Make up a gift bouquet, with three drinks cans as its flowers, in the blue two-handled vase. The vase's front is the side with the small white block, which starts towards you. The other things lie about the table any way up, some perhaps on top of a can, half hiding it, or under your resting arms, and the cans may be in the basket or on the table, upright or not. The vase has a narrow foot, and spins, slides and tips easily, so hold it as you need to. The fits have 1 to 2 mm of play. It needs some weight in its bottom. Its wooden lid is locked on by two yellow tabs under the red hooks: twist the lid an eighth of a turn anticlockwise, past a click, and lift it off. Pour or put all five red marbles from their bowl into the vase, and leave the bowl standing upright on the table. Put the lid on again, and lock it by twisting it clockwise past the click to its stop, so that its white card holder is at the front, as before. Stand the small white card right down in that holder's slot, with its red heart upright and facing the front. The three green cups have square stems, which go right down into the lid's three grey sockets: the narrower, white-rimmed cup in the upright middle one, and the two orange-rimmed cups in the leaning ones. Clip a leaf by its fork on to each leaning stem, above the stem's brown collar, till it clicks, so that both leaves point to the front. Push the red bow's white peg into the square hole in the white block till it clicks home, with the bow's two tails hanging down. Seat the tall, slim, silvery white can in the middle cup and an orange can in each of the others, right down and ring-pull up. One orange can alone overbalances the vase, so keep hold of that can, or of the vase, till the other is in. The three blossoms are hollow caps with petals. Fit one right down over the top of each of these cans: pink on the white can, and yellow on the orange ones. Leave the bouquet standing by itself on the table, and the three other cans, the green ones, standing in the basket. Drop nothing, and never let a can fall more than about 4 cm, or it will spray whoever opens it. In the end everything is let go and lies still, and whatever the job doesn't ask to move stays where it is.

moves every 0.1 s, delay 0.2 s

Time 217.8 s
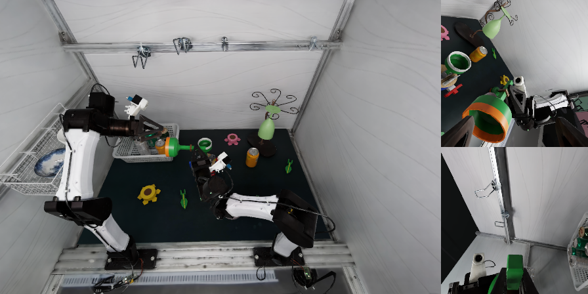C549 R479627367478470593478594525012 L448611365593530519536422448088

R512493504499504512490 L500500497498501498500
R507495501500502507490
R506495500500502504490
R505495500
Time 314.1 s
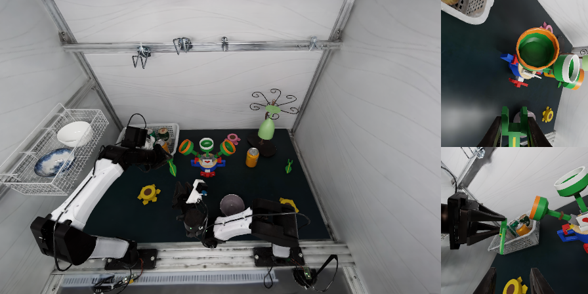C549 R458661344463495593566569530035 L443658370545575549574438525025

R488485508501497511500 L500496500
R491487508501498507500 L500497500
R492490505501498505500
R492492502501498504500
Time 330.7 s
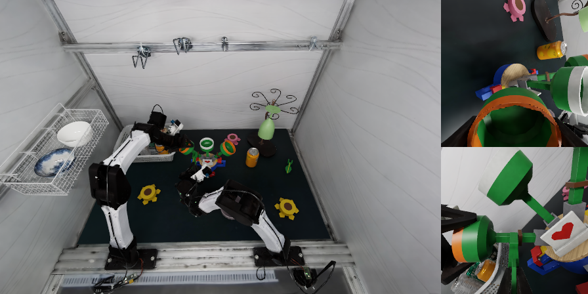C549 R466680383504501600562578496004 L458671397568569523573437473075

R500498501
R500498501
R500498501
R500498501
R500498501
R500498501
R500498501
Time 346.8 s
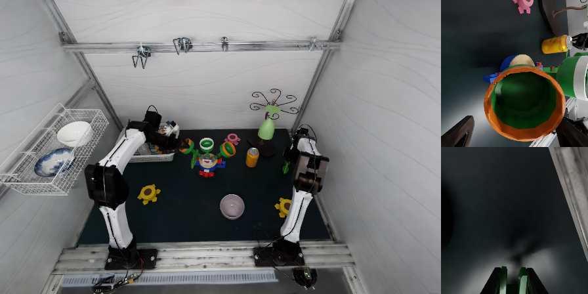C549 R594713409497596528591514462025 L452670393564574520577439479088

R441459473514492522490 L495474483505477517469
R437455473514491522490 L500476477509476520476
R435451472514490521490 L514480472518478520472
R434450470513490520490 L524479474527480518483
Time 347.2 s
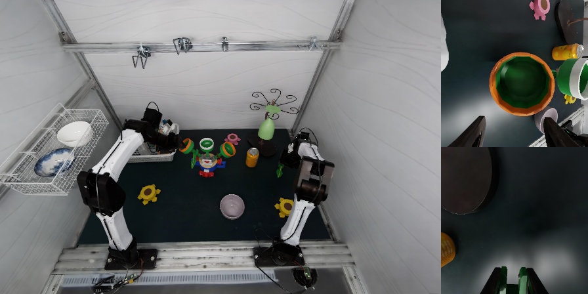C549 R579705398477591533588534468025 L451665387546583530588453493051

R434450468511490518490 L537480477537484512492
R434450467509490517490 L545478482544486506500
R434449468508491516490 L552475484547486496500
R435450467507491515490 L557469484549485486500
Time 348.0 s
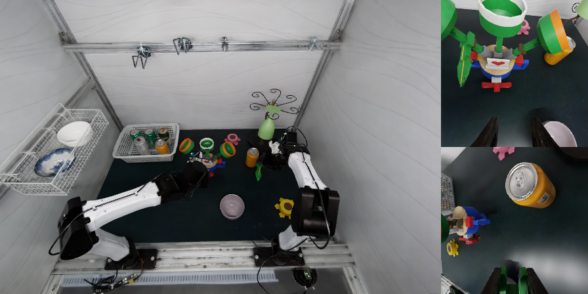C549 R540676381449576540580559491025 L487669356532554578595475479034

R438449500511499517490 L528457487520483460500
R441447509513500519490 L521471494514486467500
R450452512513500519490 L511481505508490478500
R458458513513500518490 L505486511505493486500
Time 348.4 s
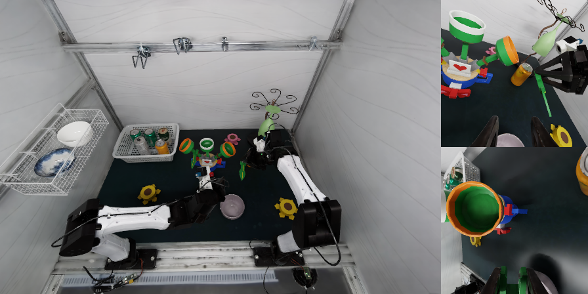C549 R519667378438568539573568496025 L500662348536523590585451478034

R470466510511500514490 L501488512503495490500
R477474506509499511490 L501489511502496492500
R487481503507498508490 L500489509502497494500
R493486501506498505490 L500489507502497494500
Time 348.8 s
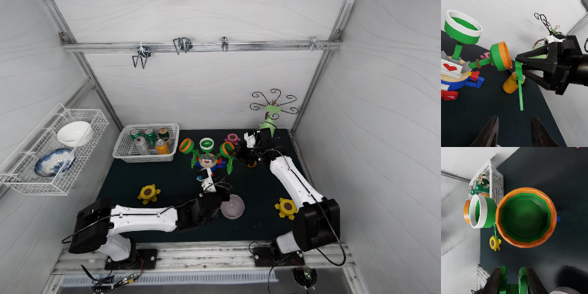C549 R509660381432559543565576499025 L502661350535518592582446480034

R495489500505498504490 L500488506502497495500
R496490499505498504490 L500489506501497495500
R496490499505498503490 L500490506501497496500
R496490499505498503490 L500489505501498495500
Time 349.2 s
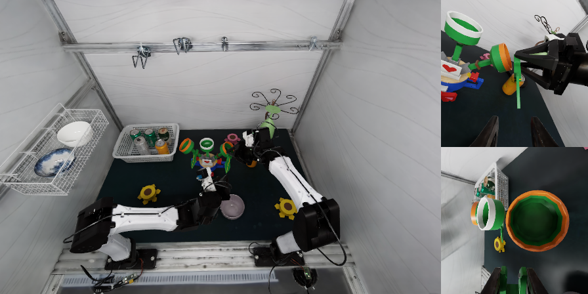C549 R508659381431557544563578499025 L502661350534517592581445480034

R497492498505498503490 L499490504501498496500
R498493497504498502490 L499492503501499497500
R499494497503499501490 L500495502
R499493498 L500496501
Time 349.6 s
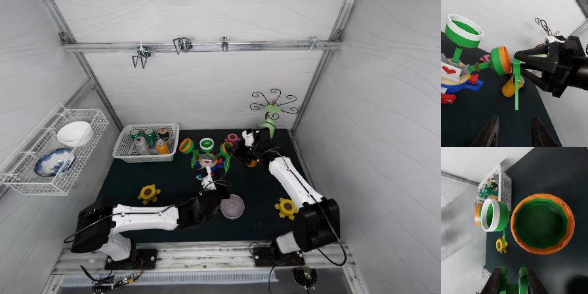C549 R507658381429554545561579502025 L502659351533516593580443481034

R500496499 L500498500
hold
hold
R501502500
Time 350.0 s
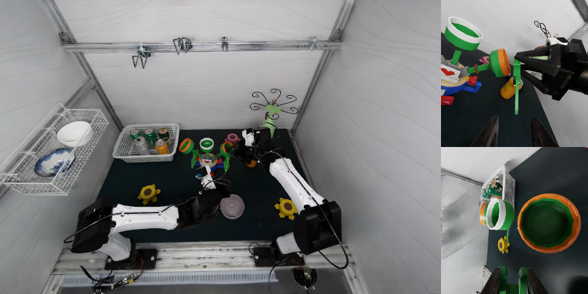C549 R507656381428552546561579504025 L502659352533515593579442481034

R501502500
R501502500
R501502500
R501502500
R501502500
R501502500
R501502500
R501502500
R501502500
hold
R501502500
L502499502
L504499505501502500500
L507498512
L510498518501503500500
L513501521501503500500
L514505519500503501500
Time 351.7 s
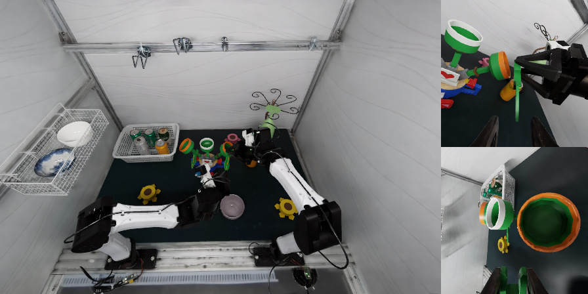C549 R507656381428553546561579504025 L502657355533514593579442481034

L514507515500504502500
L512506510500504502500
L510504508500503501500
L509504508
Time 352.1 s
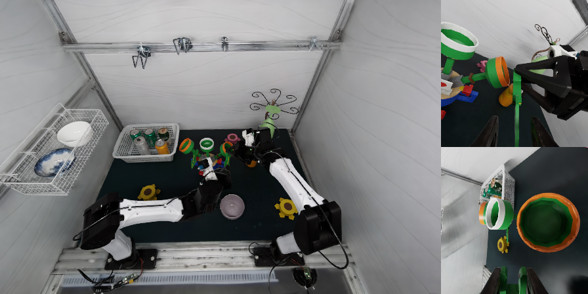C549 R507656381428553546561579504025 L504658361533514593579442480034

L509504508
L509506509
L508506506
L508505506
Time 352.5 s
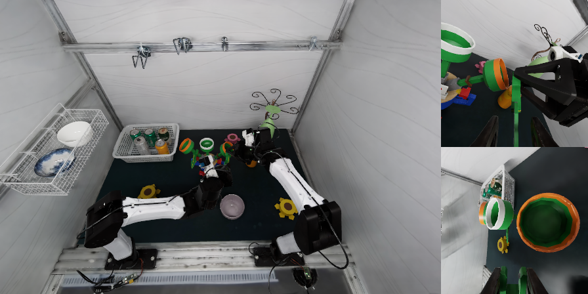C549 R507656381428553546561579504025 L504658364533514593579442480034

L508505505
L508504504
L507504502
L507505501
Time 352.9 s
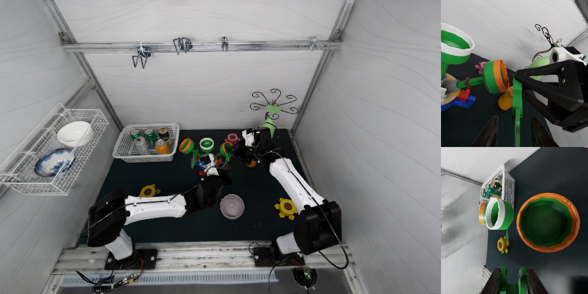C549 R507656381428553546561579504025 L505658365533514593579442480034

L506504501
L506504501
L505504500
L503503500500500501466
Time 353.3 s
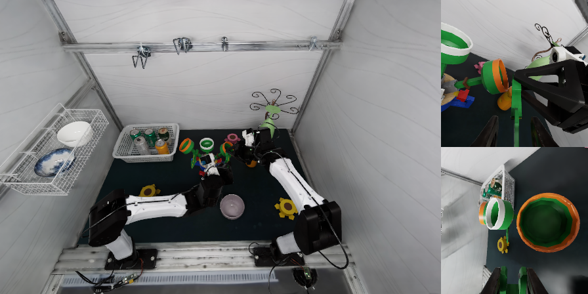C549 R507656381428553546561579504025 L506659365534514593579442480034

L501501500500500500466
L501499500500499500487
hold
hold
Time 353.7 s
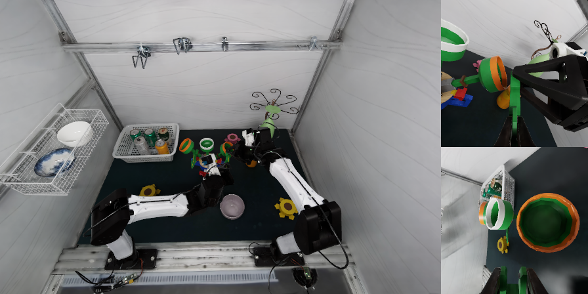C549 R507656381428553546561579504025 L507659365535514593579442479004

hold
hold
hold
hold
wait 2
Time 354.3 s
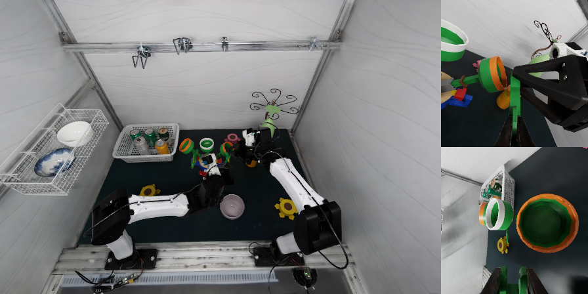C549 R507656381428553546561579504025 L507659366535514593579442479004

hold
hold
hold
R499501500499500500520
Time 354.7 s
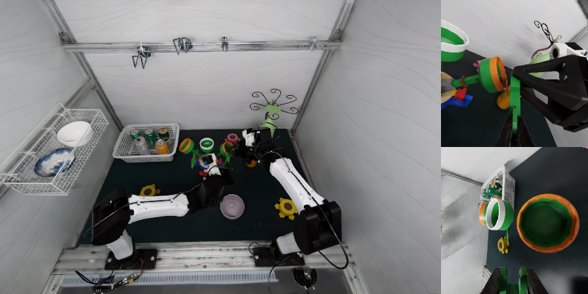C549 R507656381428552546561579504025 L507659366534514593579442480003

R499501500499500500520
R499501500499500500517
L500503499
L501504499
L501504499
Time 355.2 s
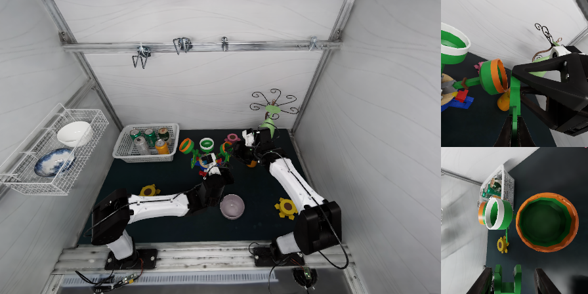C549 R507657381429553546561579504043 L506658366533514593579443481004

R504492498501499501500 L499507496498503499497
R507485495503498501500 L497511493496505497497
R511481491503497501500 L490519489493506494497
R514477488504497501500 L484522486491506490497
R517472485505497501500 L478522491491503484497
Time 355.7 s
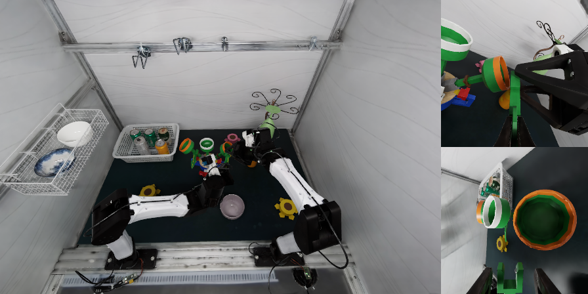C549 R508658380429555544562579502043 L506664365535517592580443481004

R518469481505497501500 L477522498491499480497
R516475488505495498528 L482524511493495480497
R514483494504494496528 L489524520494493481497
R508490497503494497515 L496514517497495484497
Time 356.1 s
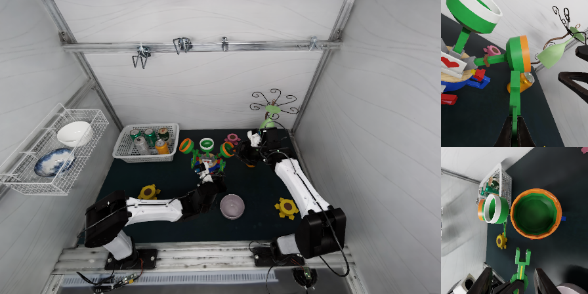C549 R514653377429555545562578503056 L498674363536523591574435487004

R506501507502492493518 L500516521497496489497
R506508516501490489518 L502514525498496491497
R502513526501487487509 L504510528499497492497
R500517526501486487500 L505503526499498493497
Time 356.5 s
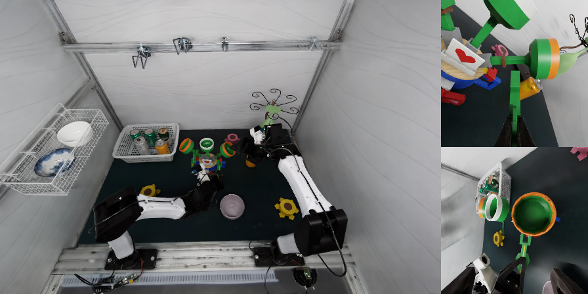C549 R516653380430559541567574508087 L497681369531523592569428495004

R499516518500488490500 L505495517500500493497
R500513514501489491500 L505490511501501493497
R501507512502491493500 L504493508501501494497
R500504512503492494500 L503496507500501495497
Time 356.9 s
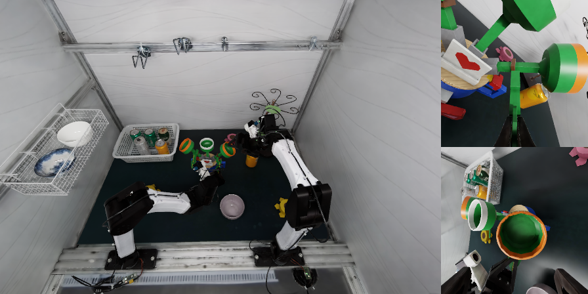C549 R515659388433567532573567515088 L497683376529524593568427497004

R500505510502494495500 L502497507500501496497
R500505508501495496500 L502495506500501496497
R499503507501496497500 L502496505501501496497
R498502506501497498500 L502496504500501496497
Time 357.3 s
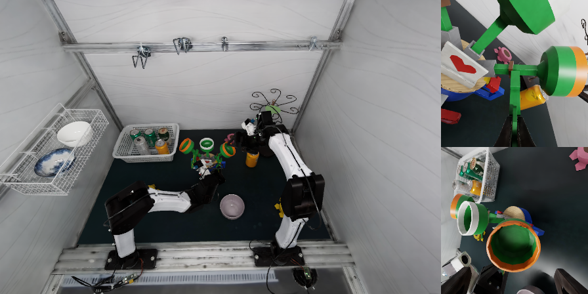C549 R515662392434570529575563520088 L498683377530523593567426497004

R497501506501497499500 L502497503500501496497
R497500505 L502496503500501497497
R497500504 L501496503500500497497
R497500502 L501496503501500497497
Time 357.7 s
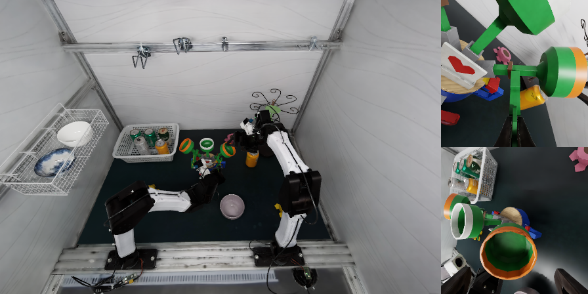C549 R514663394435571528576562521088 L498683377530523592567426497004

R497499501 L501497502
R498499502
R499499502
R499499502
